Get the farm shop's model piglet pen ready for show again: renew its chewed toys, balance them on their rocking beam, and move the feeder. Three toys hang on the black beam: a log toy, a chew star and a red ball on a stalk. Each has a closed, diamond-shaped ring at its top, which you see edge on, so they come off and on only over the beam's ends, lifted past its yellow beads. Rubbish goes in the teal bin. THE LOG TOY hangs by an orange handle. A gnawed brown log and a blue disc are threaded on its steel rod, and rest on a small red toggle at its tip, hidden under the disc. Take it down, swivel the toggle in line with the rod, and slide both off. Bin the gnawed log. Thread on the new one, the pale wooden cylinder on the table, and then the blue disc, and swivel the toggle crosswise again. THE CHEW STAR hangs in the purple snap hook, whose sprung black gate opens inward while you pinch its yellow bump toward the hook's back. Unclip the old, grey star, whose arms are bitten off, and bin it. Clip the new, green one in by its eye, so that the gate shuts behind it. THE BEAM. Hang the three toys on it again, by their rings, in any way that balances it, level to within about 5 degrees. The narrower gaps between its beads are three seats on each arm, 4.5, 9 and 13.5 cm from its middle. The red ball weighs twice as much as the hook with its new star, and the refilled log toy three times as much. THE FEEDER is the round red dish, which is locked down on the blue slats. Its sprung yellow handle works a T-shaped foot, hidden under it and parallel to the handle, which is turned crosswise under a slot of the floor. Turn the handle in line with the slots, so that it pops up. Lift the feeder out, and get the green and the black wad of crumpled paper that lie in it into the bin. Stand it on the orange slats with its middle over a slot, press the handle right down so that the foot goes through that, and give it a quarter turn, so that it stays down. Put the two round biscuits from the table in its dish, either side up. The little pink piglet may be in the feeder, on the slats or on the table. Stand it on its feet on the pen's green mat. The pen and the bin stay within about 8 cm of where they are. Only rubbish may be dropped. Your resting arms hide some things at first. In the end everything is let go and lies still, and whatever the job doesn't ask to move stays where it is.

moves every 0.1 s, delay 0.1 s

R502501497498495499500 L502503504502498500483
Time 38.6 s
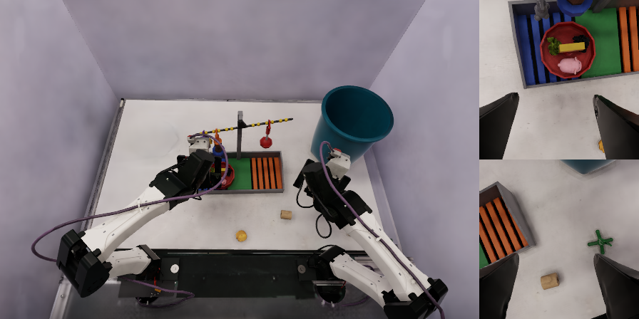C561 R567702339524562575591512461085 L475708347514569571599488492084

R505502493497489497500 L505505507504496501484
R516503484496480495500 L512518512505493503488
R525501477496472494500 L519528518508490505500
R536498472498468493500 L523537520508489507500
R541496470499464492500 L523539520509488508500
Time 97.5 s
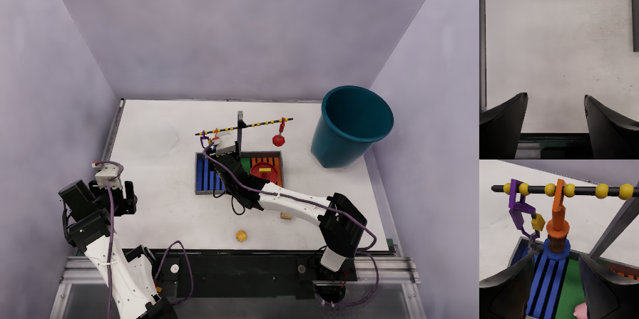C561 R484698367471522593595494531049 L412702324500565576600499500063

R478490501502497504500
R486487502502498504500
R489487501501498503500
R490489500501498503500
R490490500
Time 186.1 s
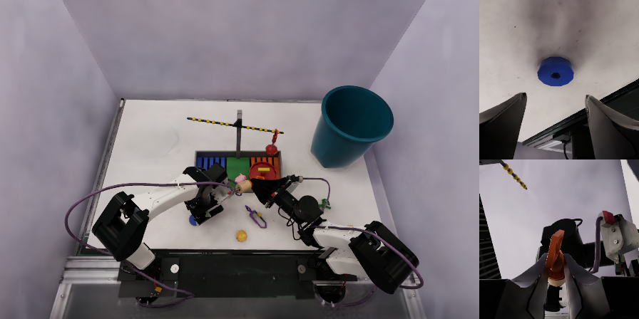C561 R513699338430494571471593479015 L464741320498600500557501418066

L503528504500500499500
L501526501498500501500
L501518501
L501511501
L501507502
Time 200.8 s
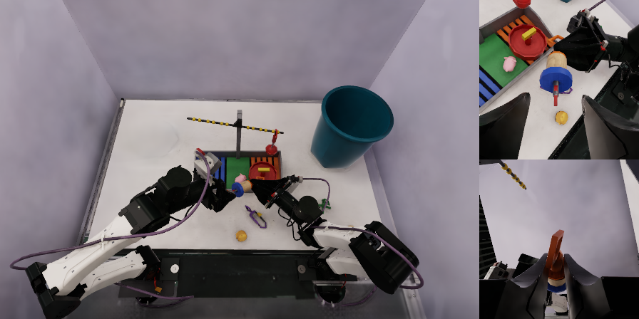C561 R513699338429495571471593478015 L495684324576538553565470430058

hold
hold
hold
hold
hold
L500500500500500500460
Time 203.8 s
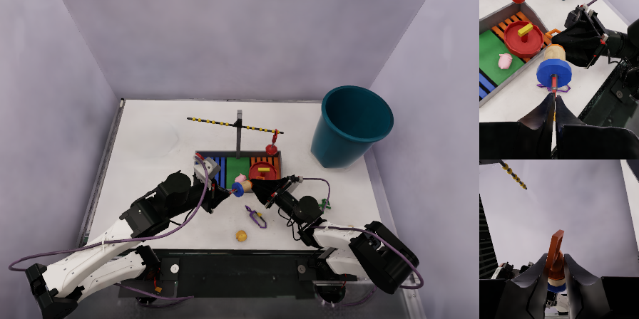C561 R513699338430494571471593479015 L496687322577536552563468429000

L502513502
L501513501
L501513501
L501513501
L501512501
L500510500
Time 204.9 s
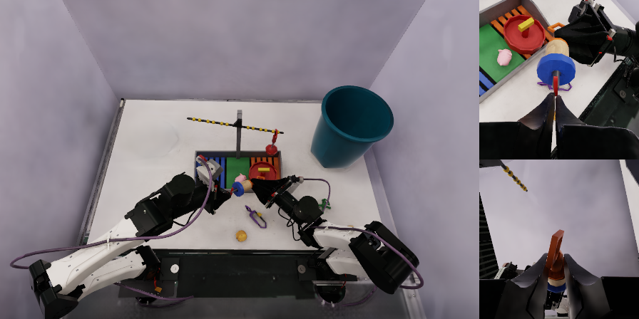C561 R513700338430495572471593479015 L496691323576539553565468431000

L500497501
L500497501
L500497500
L500497501
L500498500
L500498500
L500497500
L500498500
L494498496500501501500
L489498492500502503500
L478494485500502504500
L468491478500503505500
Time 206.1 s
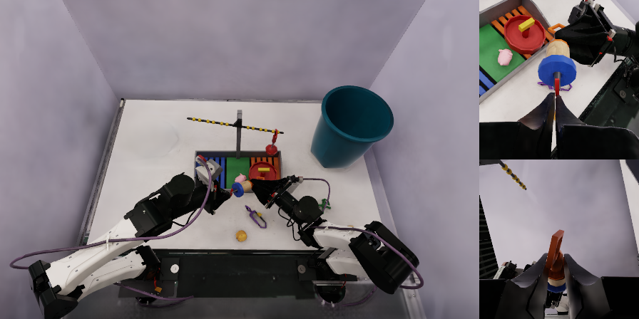C561 R513700338430495571471593478015 L496690322576539553565468431000

R501499502 L456492480499499507500
R501499502 L449497484498496508500
R497501506503505494490 L440510489495491512500
R493504510505509488490 L433523492493488516500
R479496514512513477490 L430528493491487517500
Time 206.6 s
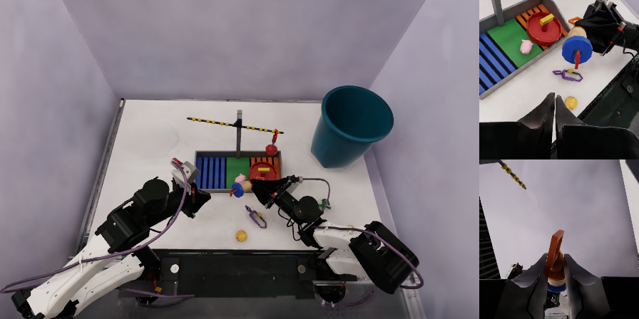C561 R512700338430495571472594479015 L479686320568540561573472437000

R468488518518517468490 L430527492491487517500
R458478523524520461490 L432525491491488516500
R455477527527522456490 L436523490492490515500
R455485533525523451490 L437522490493490514500
R455496537523524447490 L439521492493490513500
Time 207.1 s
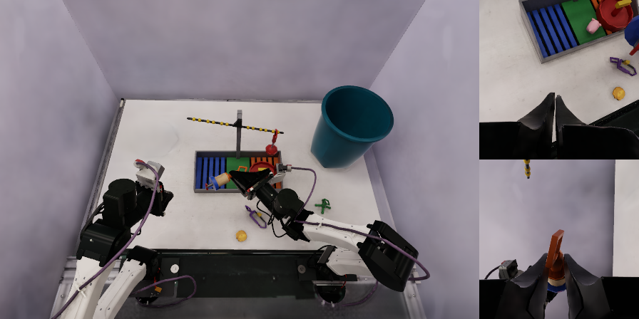C561 R494687341437494578499600508015 L448692324538552576592483465000

R456501540521523444490 L440520493493490513500
R457501540520522443490 L442518495493490512500
R459501542519521442490 L448517497493491510500
R460501544518520441490 L452516499493491508500
R461504546516518440490 L469512498495495504500
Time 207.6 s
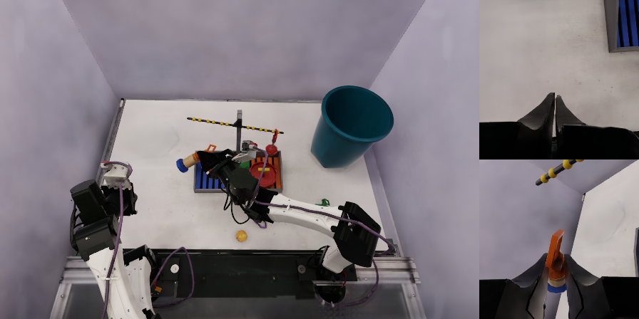C561 R471678355454499589552580528015 L419698324504561579600498496000

R462506547514517438490 L482510498496498501500
R461505548512516441490 L495506499
R460504548511515443490 L502504500499504499500
R477506540507511458490 L506503500500505498500
R495511533503508470490 L507503500500505498500
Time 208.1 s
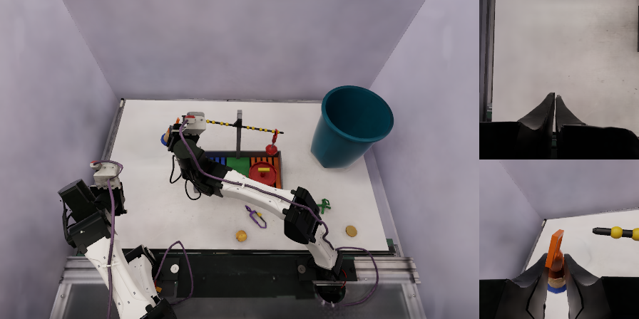C561 R451671373469501595587540528015 L411701324495565576600502504000

R516520519499506478490 L507503500500505497500
R524512511499505486490 L507503500500504497500
R523507508499504491490 L507503500500504497500
R520504505499504493490 L506504499499503497500
R517488501500503497490 L505504499499502498500
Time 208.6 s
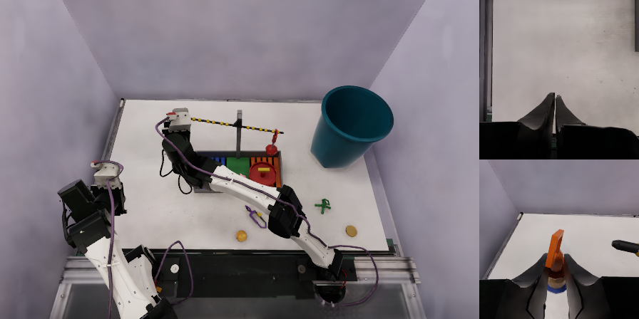C561 R448680381474506596595517525015 L411700324498564577600502501000

R515480500 L503504498
R515480499 L502505497
R515480499 L501504497
R514481500 L501503497
R512485500 L501502498
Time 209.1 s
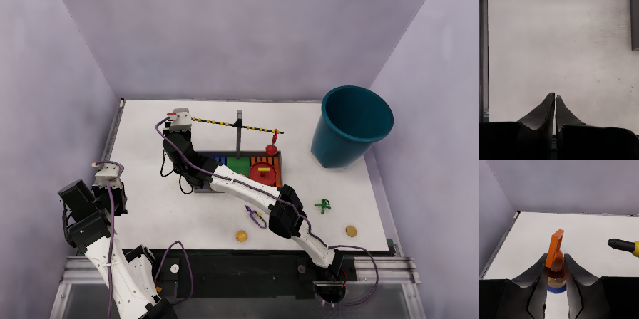C561 R449679381474506596596516525015 L412701324500564577600501499000

R508494501
R503504501
R498511501
R496512500
R496510500
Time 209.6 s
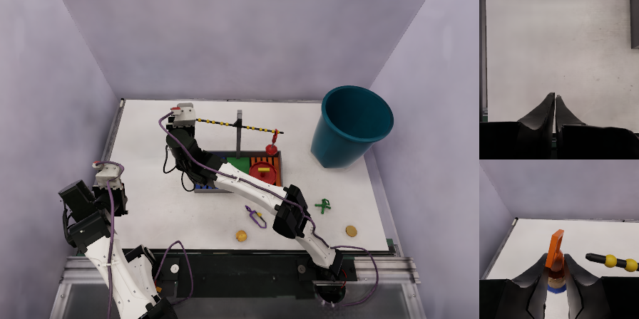C561 R453673381476504597596517523015 L412702324500565576600500499000

R496509500
R496508500
R496508500
R496508500
R496508501
R497507501
R499507500
R502507501500499500490
R505508500
R509501500
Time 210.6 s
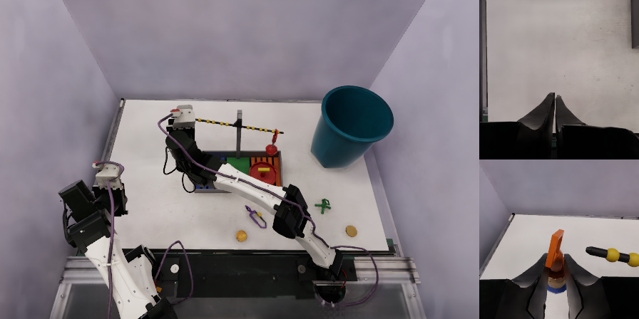C561 R453678381477507597597513522015 L412702324500565576600500500000

R510487500503499505490
R511471500504500507490
R510458500505500509490
R509452499506500510490
R510453499506500510490
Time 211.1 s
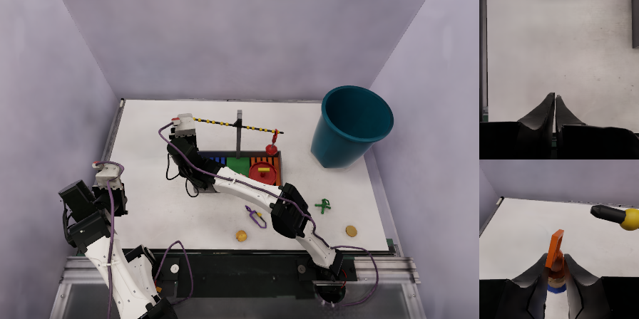C561 R454688381477512597597508522015 L412702324500565576600500500000

R511457499505500509490
R514462499505499508490
R516466500504499508490
R518467500504499508490
R517466500504500508490
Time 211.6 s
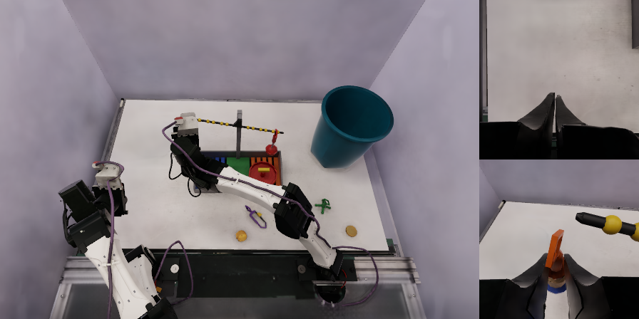C561 R456686381476511597597510523015 L412702324500565576600500500000

R516465499504500508490
R515466499504500508490
R512467498504499508490
R510466499504500508490
R507466499505500508490
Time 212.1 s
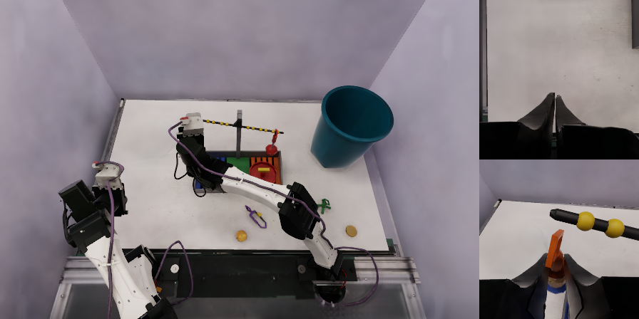C561 R460687381477511597597509522015 L412702324500565576600500500000

R506465499505500508490
R506465499504500508490
R506467499504500507490
R506469499504500507490
R504475499503500505490
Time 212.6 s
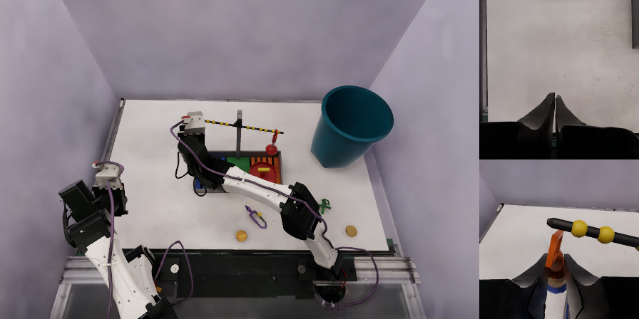C561 R460683381476509597597512523015 L412702324500565576600500500000

R502486500502500503490
R502487501502500503490
R502487501502500503490
R502488501502500503490
R502488501502500503490
R502488501502500503490
R502489501502501503490
R503489501502501503490
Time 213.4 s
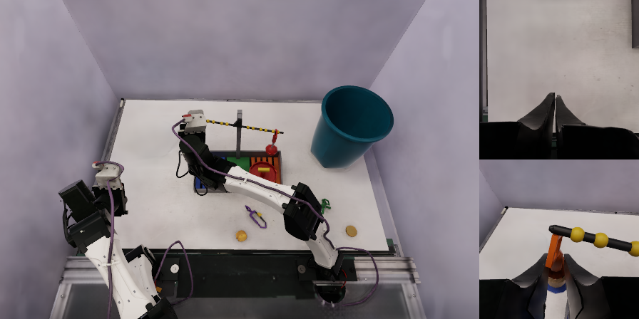C561 R460681380475508596596513524015 L412702324500565576600500500000

R503490502501501503490
R503490502501501503490
R503491502501501503490
R503493502501501503490
R502495502
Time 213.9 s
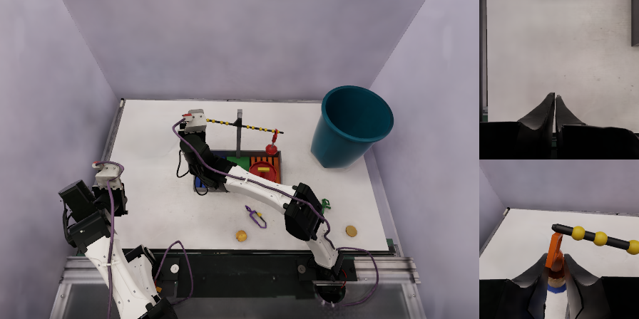C561 R460680380474507596596513525015 L412702324500565576600500500000

R502497502
R502498502
R502499502
R502500502
R501501501
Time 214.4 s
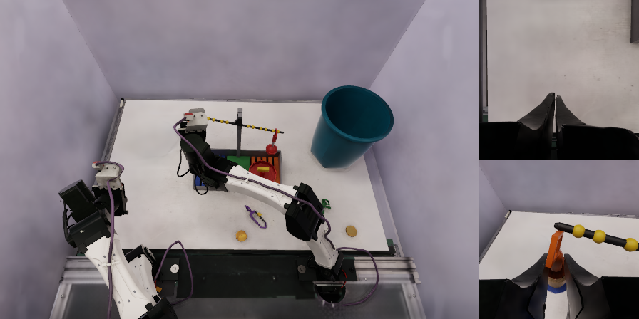C561 R460679380474506596596515525015 L412702324500565576600500500000

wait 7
R501501497500502499490
R501502492
R496500492500504499490
R490500492501505498490
R482497494501505498490
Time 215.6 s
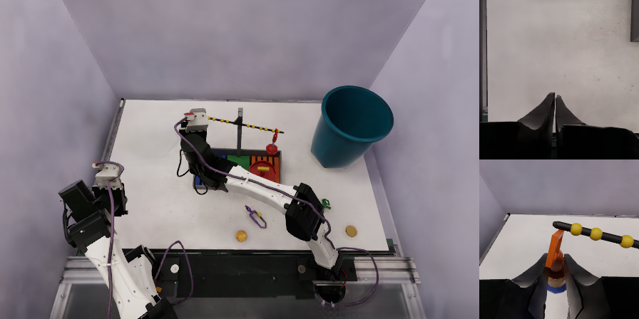C561 R461678380477505597596516522015 L412702324500565576600500500000

R474497498501505497490
R463522499498501491490
R455543503495498487490
R460535504496495489490
R460538506495491488490
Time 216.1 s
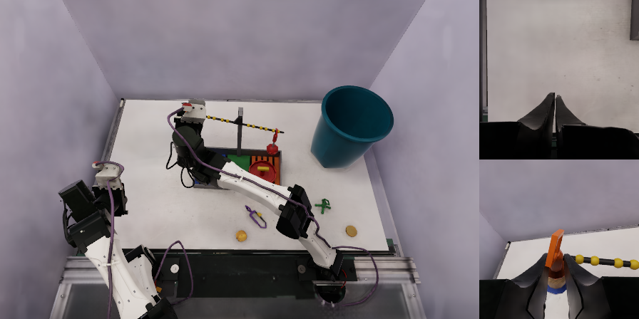C561 R462664382492497600597525509015 L412702324500565576600500500000

R463538505495489489490
R468547506494490485490
R469568505491490480490
R467583503490489477490
R466589500489489476490
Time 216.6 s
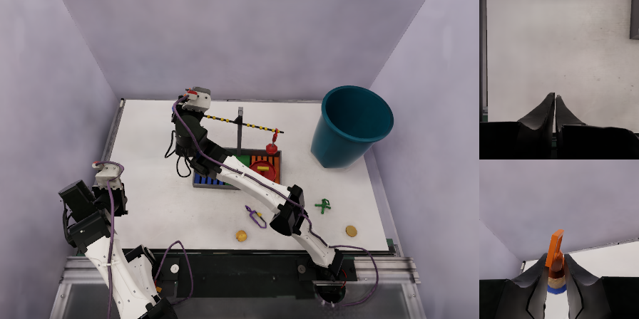C561 R463651386495489599593536508015 L412702324500565576600500500000

R468587497489488476490
R473569493490488479490
R478552491492489483490
R479543490493489484490
R477544491493490484490
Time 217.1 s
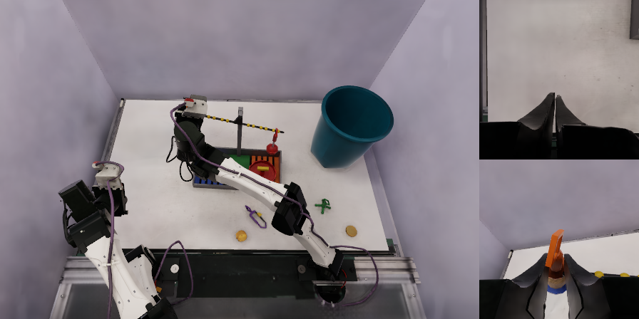C561 R461663388493494600595529508015 L412702324500565576600500500000

R475547491493490484490
R476547491492490484490
R475546491492490484490
R476547491492490483490
R477546492492491484490
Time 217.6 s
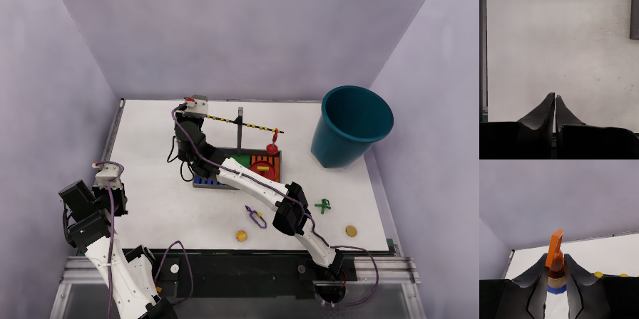C561 R461663388492493599595529510015 L412702324500565576600500500000

R481544494493493484490
R484538495494494486490
R488531496495496489490
R492526498496498491490
R498520502497501494490
